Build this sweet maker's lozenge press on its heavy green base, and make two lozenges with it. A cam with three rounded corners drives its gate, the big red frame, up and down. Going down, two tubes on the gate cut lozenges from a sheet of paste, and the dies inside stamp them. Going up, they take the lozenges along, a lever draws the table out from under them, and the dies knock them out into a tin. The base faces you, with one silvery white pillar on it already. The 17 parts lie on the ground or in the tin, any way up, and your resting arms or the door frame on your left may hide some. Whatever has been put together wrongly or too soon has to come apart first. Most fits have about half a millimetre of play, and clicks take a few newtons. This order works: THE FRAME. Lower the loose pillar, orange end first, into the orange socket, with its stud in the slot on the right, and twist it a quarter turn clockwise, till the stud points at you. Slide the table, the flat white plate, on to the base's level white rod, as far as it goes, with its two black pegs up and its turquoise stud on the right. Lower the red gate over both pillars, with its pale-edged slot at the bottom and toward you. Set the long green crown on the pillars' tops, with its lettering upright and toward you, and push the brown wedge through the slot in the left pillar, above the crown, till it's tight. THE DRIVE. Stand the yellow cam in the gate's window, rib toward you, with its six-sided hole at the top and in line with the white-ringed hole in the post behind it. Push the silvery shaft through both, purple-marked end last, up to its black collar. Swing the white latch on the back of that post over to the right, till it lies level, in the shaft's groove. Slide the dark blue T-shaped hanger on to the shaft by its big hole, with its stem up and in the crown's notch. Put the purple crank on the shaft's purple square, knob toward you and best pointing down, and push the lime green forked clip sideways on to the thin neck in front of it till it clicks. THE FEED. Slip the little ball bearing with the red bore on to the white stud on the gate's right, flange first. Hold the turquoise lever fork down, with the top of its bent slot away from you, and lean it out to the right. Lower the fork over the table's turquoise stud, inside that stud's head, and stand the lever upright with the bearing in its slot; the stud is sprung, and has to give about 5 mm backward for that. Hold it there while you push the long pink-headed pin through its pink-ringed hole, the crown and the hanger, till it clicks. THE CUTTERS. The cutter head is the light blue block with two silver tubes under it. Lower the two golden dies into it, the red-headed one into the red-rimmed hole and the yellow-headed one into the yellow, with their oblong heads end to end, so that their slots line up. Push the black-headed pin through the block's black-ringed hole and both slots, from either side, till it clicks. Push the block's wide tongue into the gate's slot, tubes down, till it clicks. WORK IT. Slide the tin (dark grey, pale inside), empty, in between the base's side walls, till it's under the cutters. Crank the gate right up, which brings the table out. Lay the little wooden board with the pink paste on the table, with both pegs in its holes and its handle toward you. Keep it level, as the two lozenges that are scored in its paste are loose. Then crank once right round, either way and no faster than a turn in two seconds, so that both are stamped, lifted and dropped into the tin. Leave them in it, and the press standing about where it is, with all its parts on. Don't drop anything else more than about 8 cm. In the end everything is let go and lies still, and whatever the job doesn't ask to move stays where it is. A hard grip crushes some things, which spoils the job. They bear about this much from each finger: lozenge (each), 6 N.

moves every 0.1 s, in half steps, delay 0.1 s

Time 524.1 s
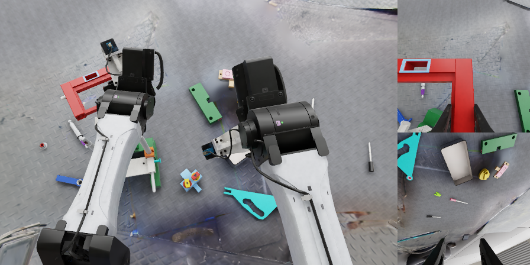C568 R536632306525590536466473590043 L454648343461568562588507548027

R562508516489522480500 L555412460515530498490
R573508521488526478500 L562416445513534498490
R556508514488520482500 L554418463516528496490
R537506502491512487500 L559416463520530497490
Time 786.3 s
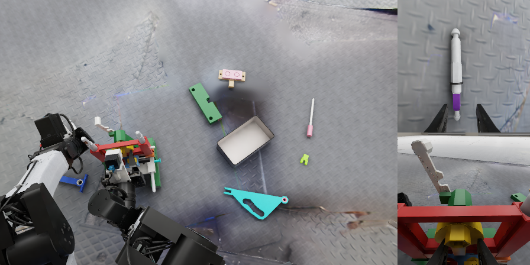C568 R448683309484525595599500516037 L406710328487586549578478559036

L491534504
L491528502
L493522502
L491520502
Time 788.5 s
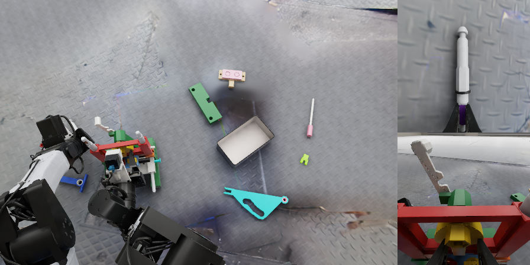C568 R448683309485525596599500516037 L404714329488586549576477560009

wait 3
L501502496
L501502496
hold
hold
L501486498
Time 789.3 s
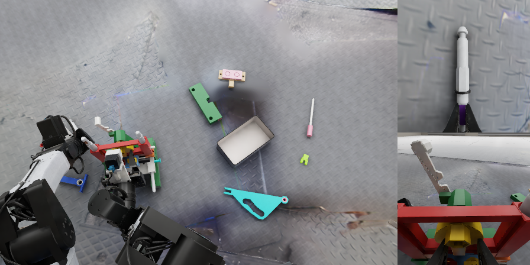C568 R448683309485525596599500516037 L404714329488586549576477560009

L501470496
L501456496
L501442496
L502414492
L498386491501502502492
L497370489503504503492
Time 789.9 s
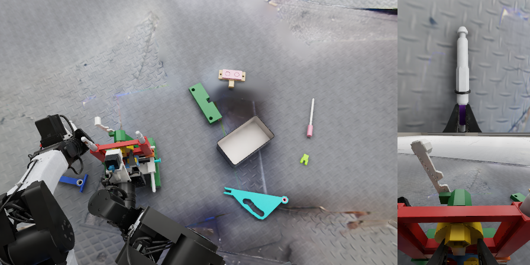C568 R448683309485525596599500516037 L405711327489588546576478561009

R500496485 L496366486505504504492
R502492471 L498374479503506505492
R503490459 L498386470499504504492
R501480454 L500392465497506503492
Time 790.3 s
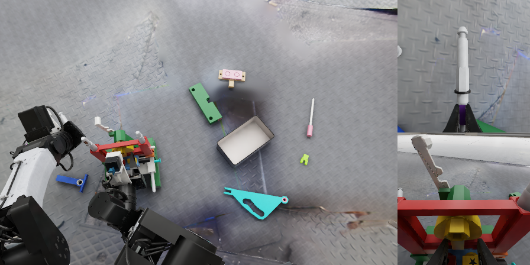C568 R449684307485526595599498516037 L405694326488586549577477559009

R500468456502500507500 L502390463497506503492
R501466461502500509500 L502390463499506504492
R512472472491498510500 L505386462499506504492
R523480484480496511500 L507382462501508504492
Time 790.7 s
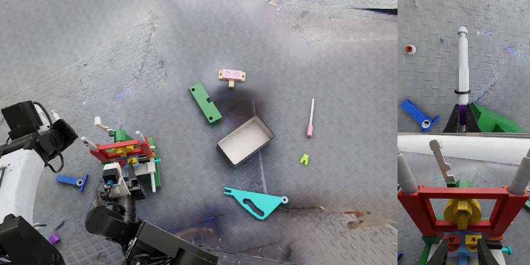C568 R449682300484525595599499517037 L406681321488587548578478558009

R529484494472494511500 L509386463501508504492
R527492491467488513500 L509384463503508505492
R533506493464486510500 L511380462502508507492
R535516487460486509500 L512378460502508507492
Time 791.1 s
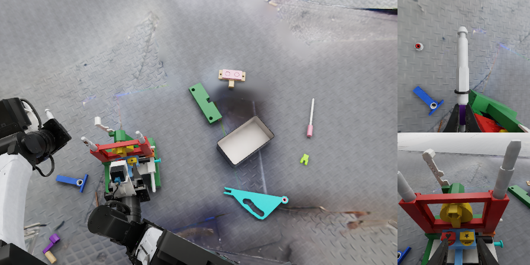C568 R454678298481533592598507518037 L408669316489588547580480556009

R532516482458484509500 L517378455504508507492
R533514480457484511500 L520380452504510507492
R533514478457484511500 L524386446502510507492
R536516477458484509500 L529394444500512506492
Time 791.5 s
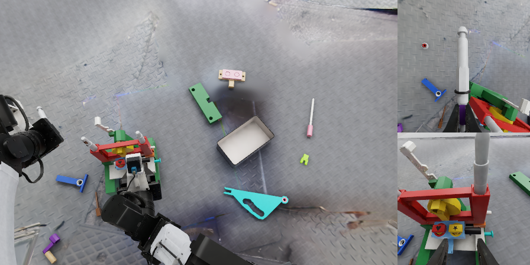C568 R460678298475547585597515520037 L411655310489587548582481554009

R537518473458482509500 L534398439500512506492
R537518471458482509500 L538402438502512509492
R535516471457482511500 L546408434502514509492
R534514468457482511500 L551418429502516509492
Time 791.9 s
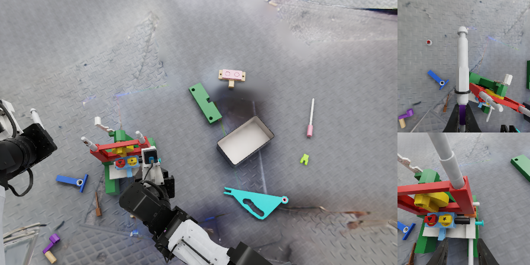C568 R467678297470559575595522521037 L414643302489587548585483551009

R535516466457482511500 L557432425500516508492
R535516464457480511500 L562454420495518509492
R534518462455480510500 L564468421495518509492
R532518461455478510500 L566476421495518509492
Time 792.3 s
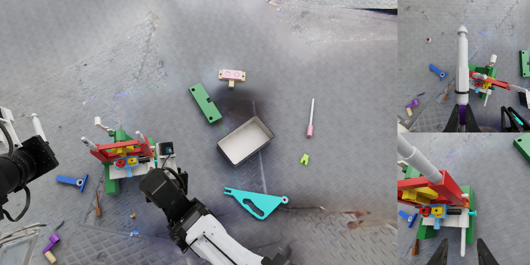C568 R474679296463569563593531520037 L423634293490586550588485544009

R528516460457478511500 L566490423497516512492
R526510462459476513500 L562502428499516512492
R521502464460476516500 L559512432499516512492
R506492471471480513500 L551522444501514513492
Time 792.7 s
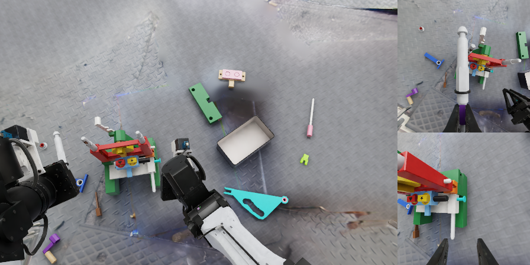C568 R482683293459578547591538516037 L435635281493588547592488536009

R490484476484482512500 L548530455504514514492
R483482480491484510500 L546536463504514514492
R483482487495488509500 L539544474506512514492
R486480492498490508500 L531546486509510513492
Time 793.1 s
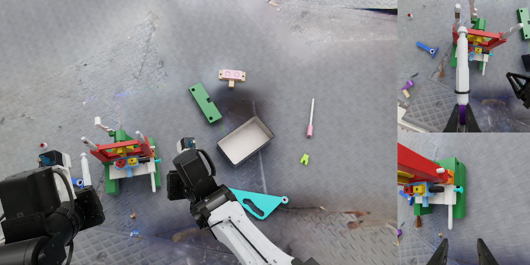C568 R484684291455581538589542516037 L445644272494589545596492527009

R485480494498492506500 L527550491511508512492
R488480497500494506500 L522554502511506512492
R492488498 L520554510514504510492
R497496497 L516554517514504510492
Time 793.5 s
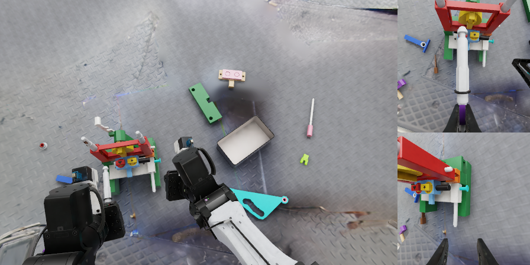C568 R482682290452580536588545518037 L451658267494590543598496520009

L510556524514502508492
L506550531514502508492
L502546536515502506492
L503536534513502506492
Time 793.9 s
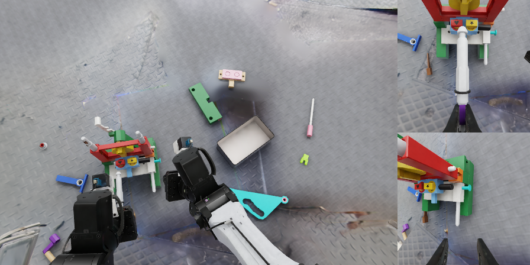C568 R482681290451579536587545519037 L454670267494590544599499516009

L499518541513500506492
L495502546513500504492
L493494548512498503492
L491488537512498503492
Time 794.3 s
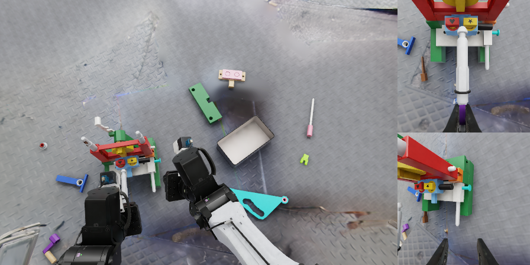C568 R482681290451579536587545519037 L454677271494589545599499515009

L494484536512500503492
L494480536512500503492
L493484538509500505492
L491484537507498504492
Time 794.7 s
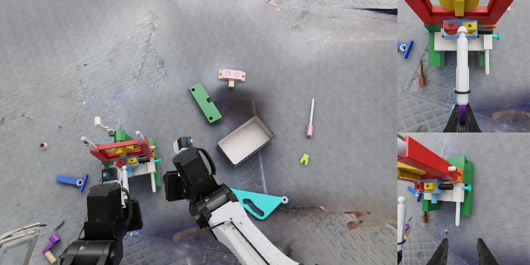C568 R482681290451579536587545519037 L454679273494589546599499515009

L491482539509500505492
L490478535509500505492
L492478529509500505492
L491476524509498505492
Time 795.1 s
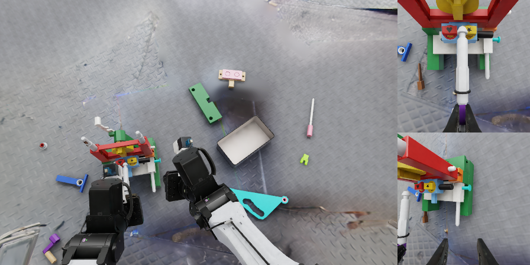C568 R482681290451579536587545519037 L454679276494589545599499515009

L492476521509498505492
L490478520507498504492
L491478518507498504492
L491480516507500504492
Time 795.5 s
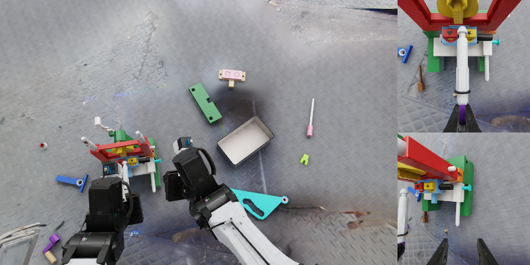C568 R482681290451579536587545519037 L454678277493588547599499515009

L493490509
L495496503
L498496501
hold
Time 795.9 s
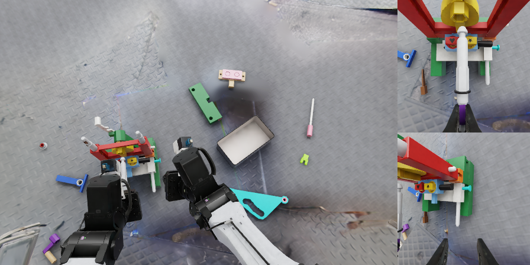C568 R482681290451579536587546519037 L453677279492587548599500516009

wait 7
L499498502
L499498504
L499498504
L500500506501500498492
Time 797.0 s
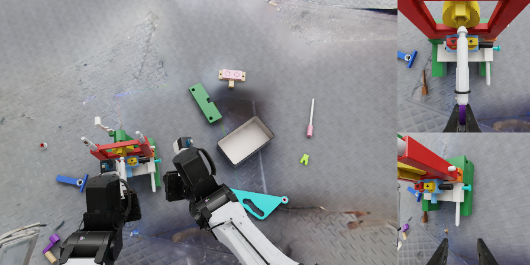C568 R482681290451579536587545519037 L453677279492587549599501516009

L500502506
L501502504
L501504504
L501508504
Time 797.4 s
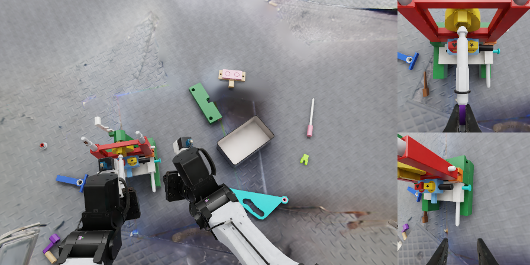C568 R482681290451579536587545519037 L452676280491586550599501516009

L501508504
L501510504497500497492
L504512501495502496492
L504514499495502496492
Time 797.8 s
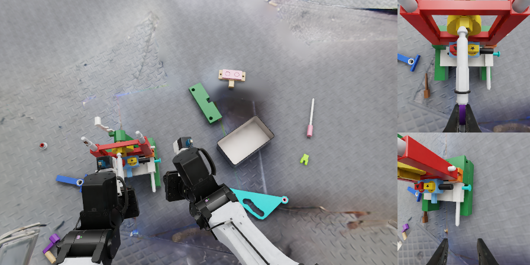C568 R482681290451579536587545519037 L451675281491586551599501517009

L505516497495502496492
L505516497495502496492
L505514497
L502508499
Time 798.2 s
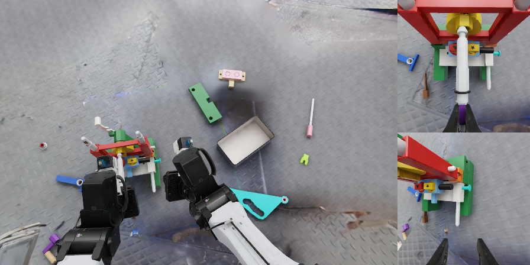C568 R482681290451579536587545519037 L452676281492586550599500516009

L502504499
hold
L499502502
L499502504
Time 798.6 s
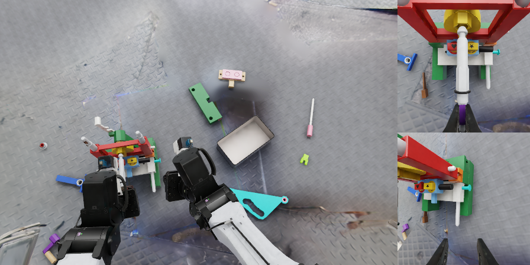C568 R482681290451579536587545519037 L452676281493587549599499516009

L498502506
L498498508
L497496510
L499494510
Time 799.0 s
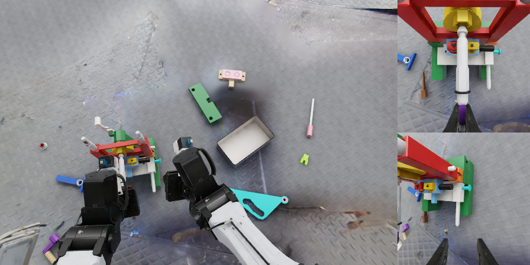C568 R482681290451579536587545519037 L452677281493587549599500516009

L499496510
L500496508
L500496508
L498496508
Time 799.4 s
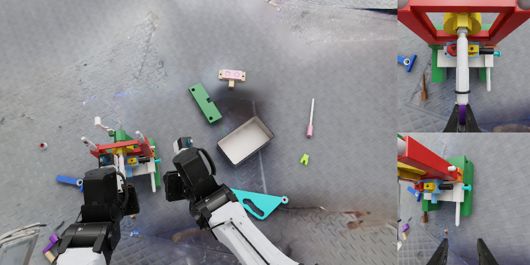C568 R482681290451579536587545519037 L452677282493587549599499516009

L498496508
L498498506
hold
hold
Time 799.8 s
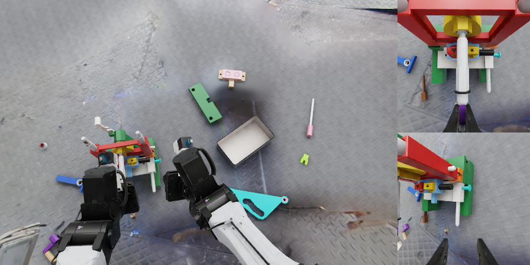C568 R482681290451579536587545519037 L452677283493587549599499516009

L499496502
L499496502
hold
L498498506
L499498510
L499498512
L499500512
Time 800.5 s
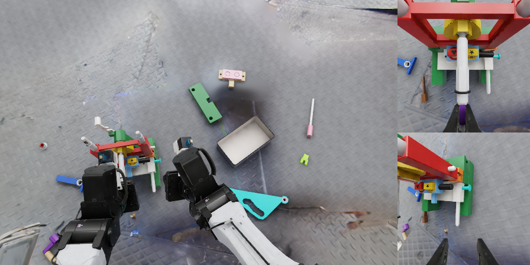C568 R482681290451579536587545519037 L451676284493587549599499516009

L497498512
L497500512
L496498513
L498498514
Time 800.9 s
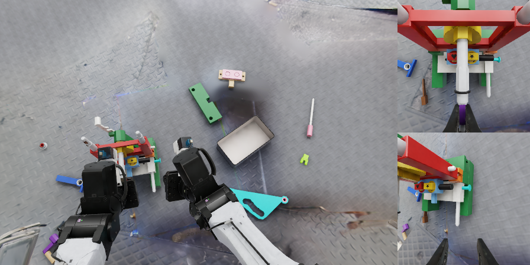C568 R482681290451579536587545519037 L451676286493587549599500516009

L498498514
L498498514
L498498514
L496498513
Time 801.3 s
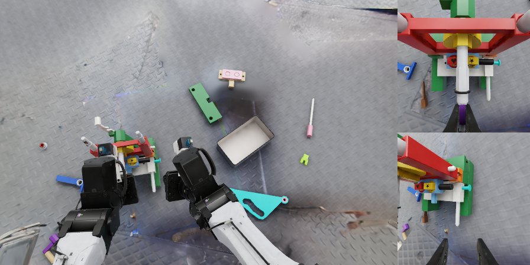C568 R482681290451579536587545519037 L451676288493587549599500516009

L496498513
L496498513
L498498514
L498498514
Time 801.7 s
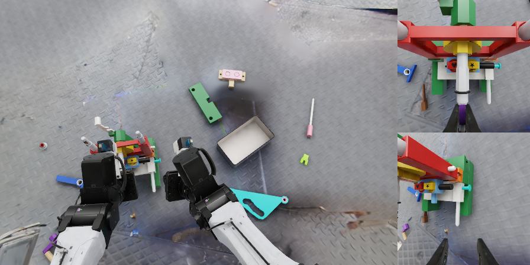C568 R482681290451579536587545519037 L450676290493587549599499516009

L499498510
L498498506
hold
hold
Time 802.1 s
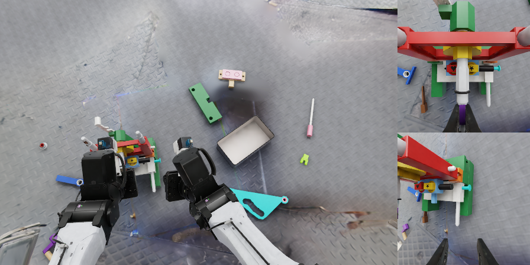C568 R482681290451579536587545519037 L450676291493587549599499516009

L498498506502498501492
L497498510
L497498512
L498496514
L498496514
L498496516
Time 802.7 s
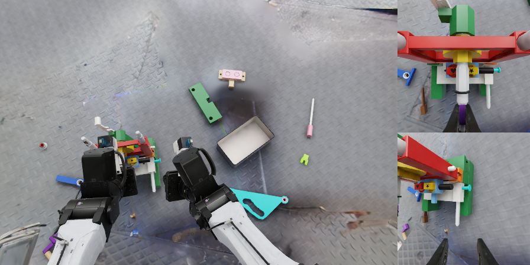C568 R482681290451579536587545519037 L450676293493587549599499516009

L496496515
L496496515
L498496514
L498496514
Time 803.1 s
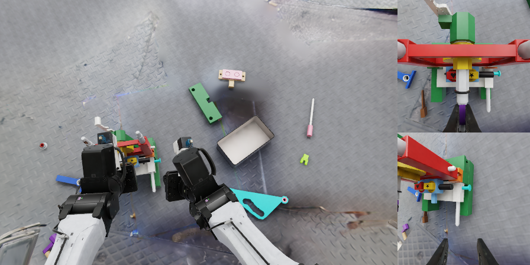C568 R482681290451579536587545519037 L450676295493587549599499516009

L498496514
L498496514
L497496512
L498496508
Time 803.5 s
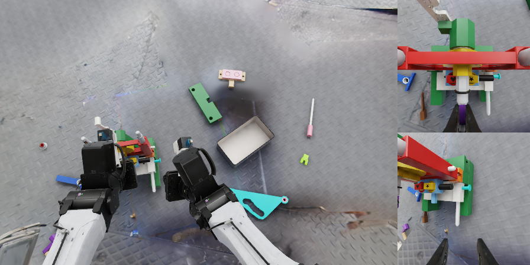C568 R482681290451579536587545519037 L450676297493587549599499516009

L499496504
L499496504
L499496504
L499496504
L499496502
L499496502
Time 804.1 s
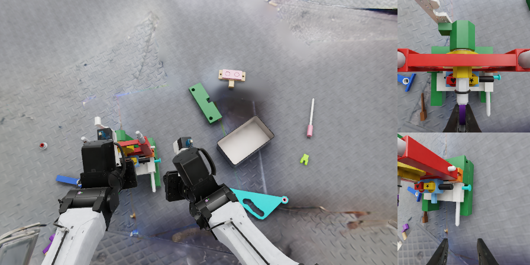C568 R482681290451579536587545519037 L450676297493587549599499516009

L499496502
L499496502
L499496502
L499496502
L499496502
L500496506
L499496512
L498496516
L497496518
L497496518504500501492
L497496518
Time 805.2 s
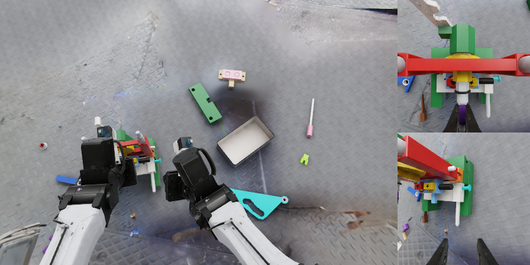C568 R482681290451579536587545519037 L449676298493587548599499516009

L497496518
L497494518
L497494518506500502492
L498492516506500502492
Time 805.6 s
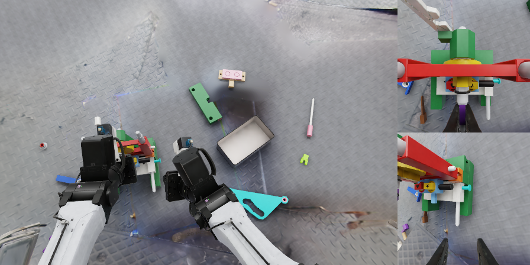C568 R482681290451579536587545519037 L449676299493587548599499516009

L498492516506502502492
L497492518508500500492
L496490520508500500492
L498490522508500500492
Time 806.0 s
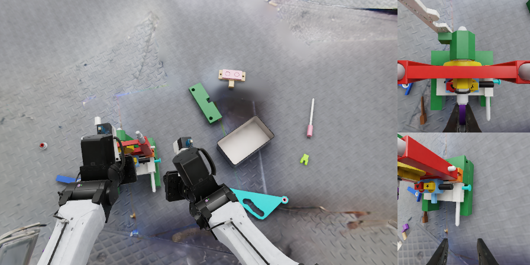C568 R482681290451579536587545519037 L449676300493587548599499516009

L496490522508500502492
L496490520508500502492
L498490516508500502492
L498490516508500502492
